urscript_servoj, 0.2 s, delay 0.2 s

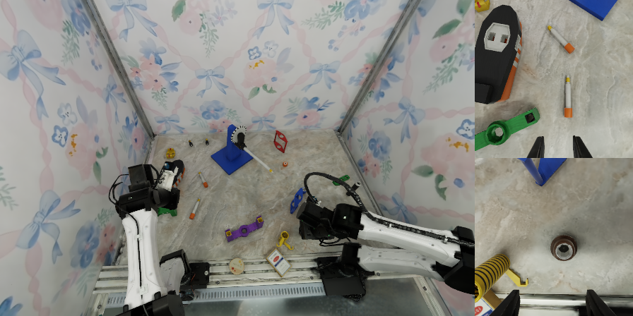R joints 59 57 38 -62 11 59, 114 -177 93, 25 5 -97, -2 -100 -5, 55. L joints 17 54 57 -63 17 26, 228 325 213, 54 -14 -83, -24 -97 1, 23. Camera -123 113 859, 62 -3 -78, -5 -100 1
servoj([1.0260, 0.9915, 0.6698, -1.0778, 0.2003, 1.0321]) # right
rq_move(104) # right
servoj([0.3022, 0.9346, 0.9902, -1.1041, 0.2961, 0.4490]) # left
rq_move(191) # left

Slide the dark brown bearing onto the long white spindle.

servoj([1.0297, 0.9933, 0.6874, -1.1362, 0.2313, 1.0243]) # right
rq_move(102) # right
servoj([0.3017, 0.9235, 0.9895, -1.1014, 0.2975, 0.4474]) # left
rq_move(190) # left
